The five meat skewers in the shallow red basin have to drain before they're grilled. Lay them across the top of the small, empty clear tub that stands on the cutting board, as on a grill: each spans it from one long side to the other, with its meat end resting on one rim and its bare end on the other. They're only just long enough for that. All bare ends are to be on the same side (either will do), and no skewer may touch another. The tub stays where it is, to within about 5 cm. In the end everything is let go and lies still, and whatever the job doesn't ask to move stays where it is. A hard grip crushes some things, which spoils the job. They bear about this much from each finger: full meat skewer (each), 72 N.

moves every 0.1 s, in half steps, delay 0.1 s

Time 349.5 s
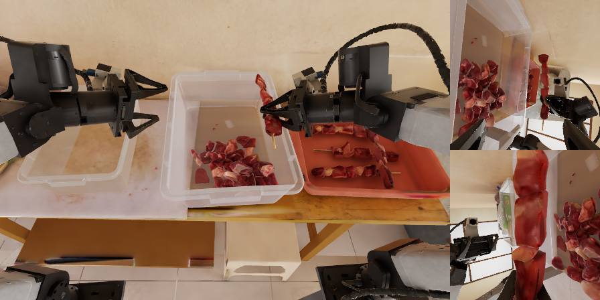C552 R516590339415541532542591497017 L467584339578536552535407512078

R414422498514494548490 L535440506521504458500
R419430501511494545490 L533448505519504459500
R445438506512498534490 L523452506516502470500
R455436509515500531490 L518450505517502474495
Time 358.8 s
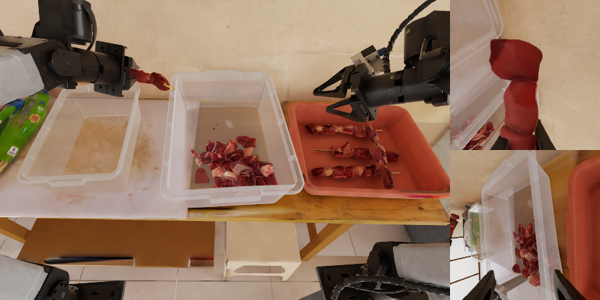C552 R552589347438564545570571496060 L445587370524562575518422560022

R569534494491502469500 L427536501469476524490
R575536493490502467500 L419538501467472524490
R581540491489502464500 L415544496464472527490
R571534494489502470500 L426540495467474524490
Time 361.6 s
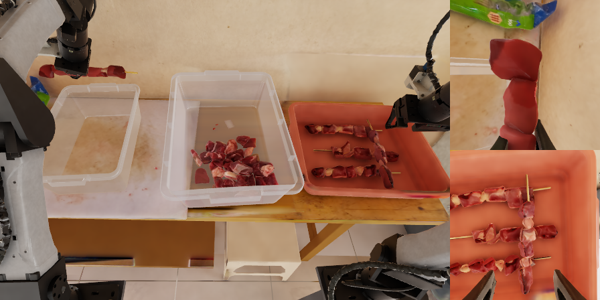C552 R607608346505594535599499489060 L398599385453583529496465594022

R507512496496504501500 L481520464479494506490
R507512496496504501500 L480520466479494508490
R505510496 L482520468481496506490
R503508497 L488518474485498505490
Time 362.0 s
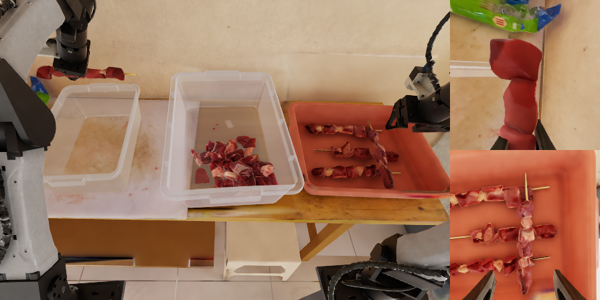C552 R607608346505594534599499489060 L397599383451583526495468595022

R501506498 L494512481488498501490
L499508488492500500490
L502506493
hold
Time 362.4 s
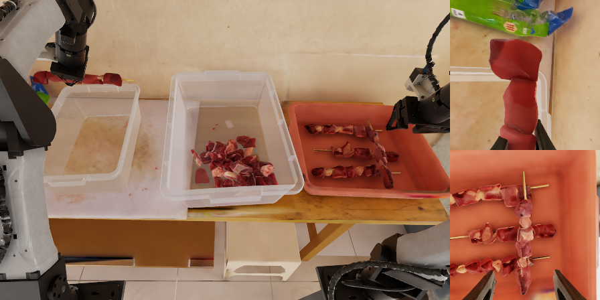C552 R608609346505594533599499488060 L395601380449584519494474596022

L501494504
L501494504
L501494504
L501498504
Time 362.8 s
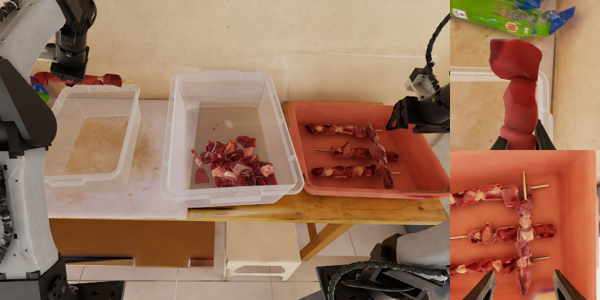C552 R608609346505594533599499488060 L395601380449584519494475597022

hold
hold
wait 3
R499510488 L501506504
R495522476498500501500 L502514506502500499490
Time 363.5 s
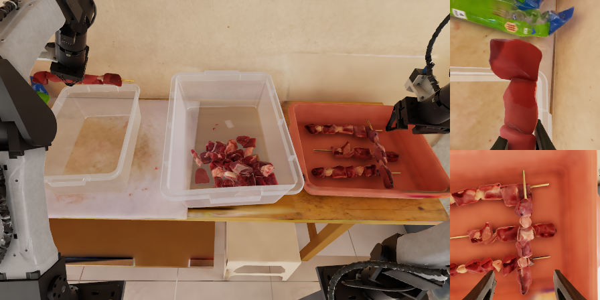C552 R608610345505594533599499488060 L395601380449584519494474596022

R494538458496500501493 L501526510504500501490
R493540448500500500493 L501540512
R497522461 L501532510
R497526468505496496500 L500520515508502500490
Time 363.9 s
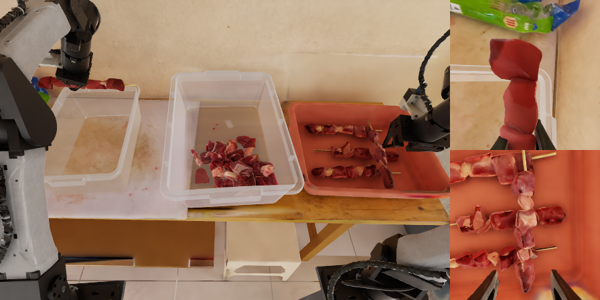C552 R606619337503596527599501485054 L395606382449584519494475597022

R497534474507494496500 L501528516508502500490
R496530478507494496500 L500524508
R497536484507494496500 L500512513506502500490
R501540496511494495500 L500510515508502500490
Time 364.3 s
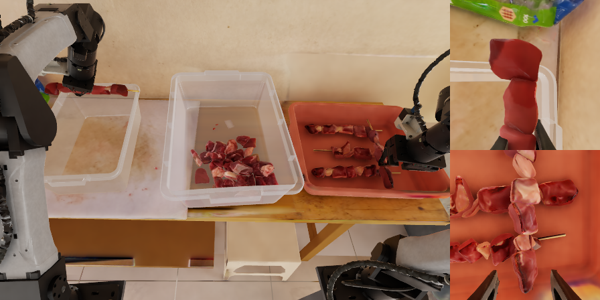C552 R605627330503597525599501484054 L395612384449584520494473596022

R501544498509494495500 L501516510
R503538503509494495500 L499522504
R506520515511494495500 L501514502
R507514517509494495500 L501512502
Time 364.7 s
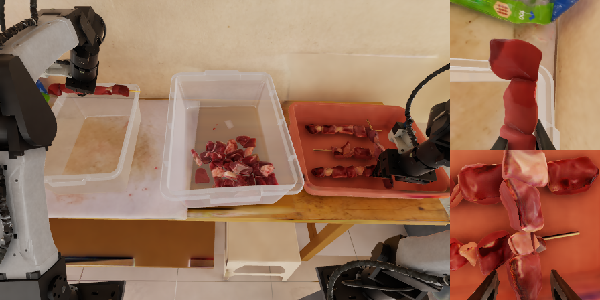C552 R605635327504597526599500485054 L395614385449583522494471595022

R504508513508494498500 L499508498
R504506513505494496500 L501510496
R504506513505496496500 L500510494
R504506513505496496500 L500508494
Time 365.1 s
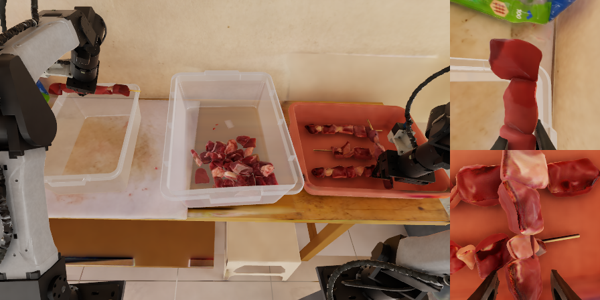C552 R605636328504596527599501485054 L395614386449583524494469595022

R504506513505496496500 L500508494
R504506513505496496500 L500508494
R504506513505496496460 L500508494496502501514
R504506513505496496460 L501502496498500501514
R514504511504498491466 L501498498500500500512
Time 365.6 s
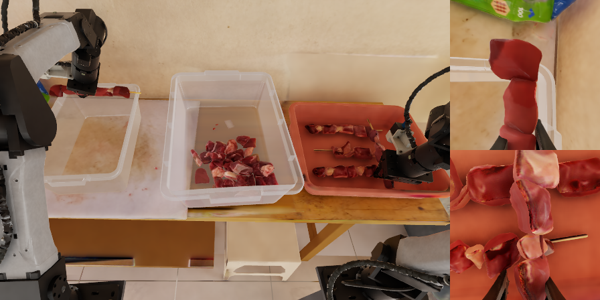C552 R604636328501596528599503486029 L395616386449583523495470595028

R510504505502496493478
R508504506502498493478
R508502506501498496479
R508492506 L500480494
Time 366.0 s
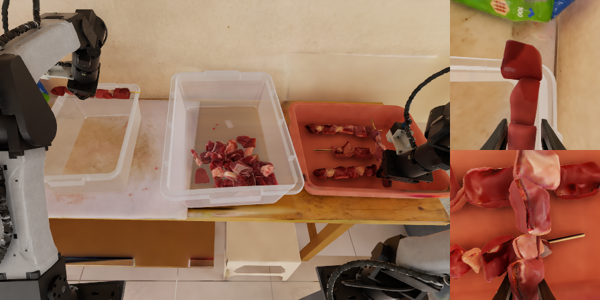C552 R604636329502596529599502486023 L395616386449583523495470595035

R508480506 L500464487
R508452506 L501428477503504497500
R506422507501498498490 L503390468507508496500
R496390509506498505490 L508370464517518487507
R481370512512498513490 L514370463523526481507
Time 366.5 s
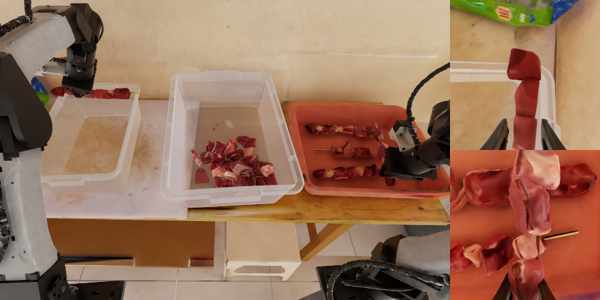C552 R605632329503596527599501486022 L395609383451583524496470595036

R456376513513496523490 L530408462524532476509
R430394510514496533490 L547446469522534477506
R424422506510496535490 L554478486519532478500
R410432508511496536490 L561488495521532479506
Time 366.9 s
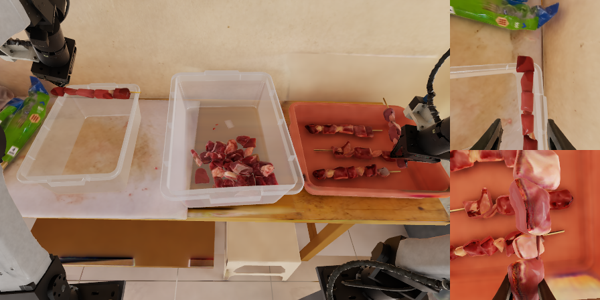C552 R603617331497595531599508485022 L398593374462584538504460592047

R403430516513496538490 L566486497525532478506
R400426523518496539490 L571480492527532478500
R399420525518498539490 L573466493531532478506
R397420526518498541490 L576464494531532478506
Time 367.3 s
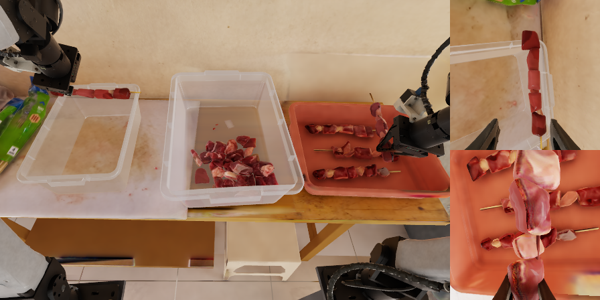C552 R591612332483593532596523486022 L404594369475584548511454588054

R399420525518498541490 L577468494529532479500
R397420526519498542490 L579470493529532477506
R397416524519498542490 L581472491529534477506
R400416523518496541490 L579470491529534477500
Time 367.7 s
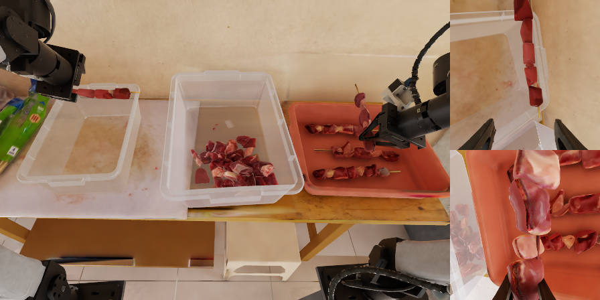C552 R578606336468588535592538487022 L413592364489580559517443581062

R400414521519496542490 L580468489531534476505
R397414520519496544490 L582464488531536476505
R403416518521496542490 L578466490529534479500
R400418508521494544490 L580464489531534478500
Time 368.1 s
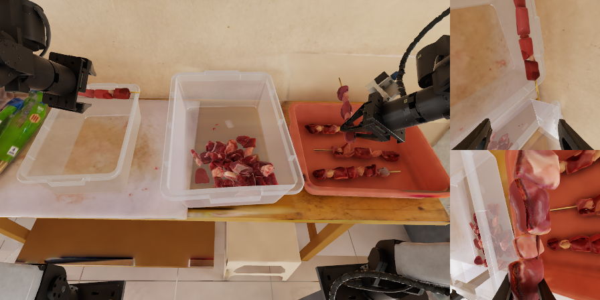C552 R565601337455581536584553487022 L422591358505574567521434572068

R398422501522494546490 L583464486531536476500
R405432495519494544490 L579466485529534477500
R402436485515492545490 L581460485531534476500
R400436486515492545490 L582460482533534476500
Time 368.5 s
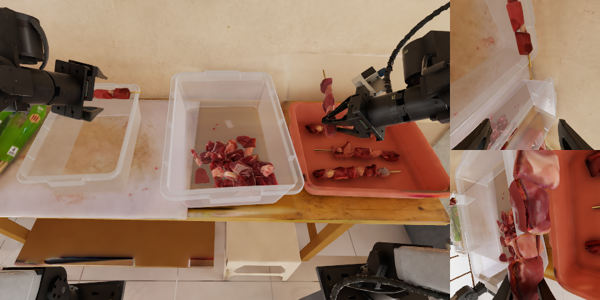C552 R552596337442571539574566489022 L431589354521566572523425562068

R404436485517492543490 L578460483531534476500
R403432483517490545490 L580458481531534476500
R403430483518492547490 L582456480532534474500
R408430485517490545490 L579458479530532474500
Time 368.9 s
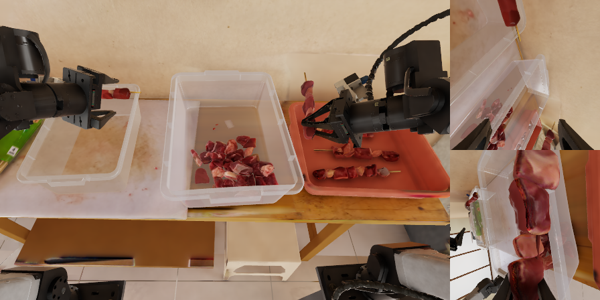C552 R539594333430561538562578490022 L440588349536556575524417551068

R405426482517490545490 L579456477530534474500
R406422484518490547490 L579452477532534474500
R412422484519490544490 L576452476530534474500
R412418484520492546490 L577452471530534474500
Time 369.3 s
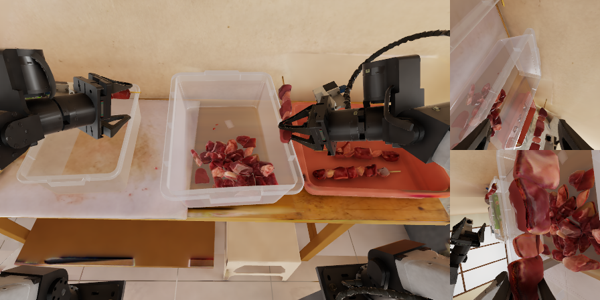C552 R525592329420548535549587491022 L449587344550545574522411539068

R411414487520492546490 L579448471532534474500
R414414486521494544490 L574450470530534474500
R415410487520494546490 L576450467532534474500
R420412490520496546490 L571448466532534474500
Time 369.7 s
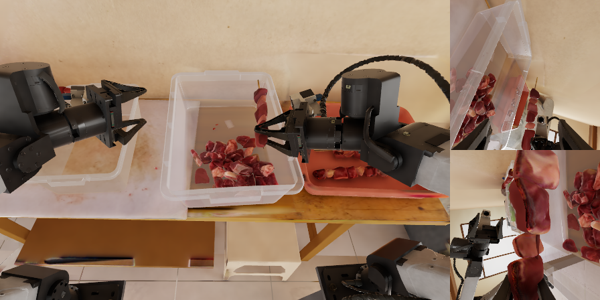C552 R512590325412535531534594491022 L458585339563533570518406528068

R424418491519496544490 L569448465530532474500
R446422495519498536490 L553448474525526478500
R456420498520500534490 L549448475525524480500
R462420499520500532490 L547452476523522481500
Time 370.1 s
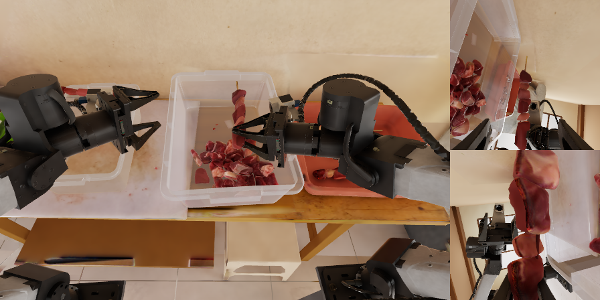C552 R502587322407523529522597491022 L466583335573521565512402518068

R462428492519498530490 L548458473522524483500
R466436491518496526490 L543462475520522484500
R472438491517496524490 L536464479519520486500
R477438492519498523490 L532472482515518487500
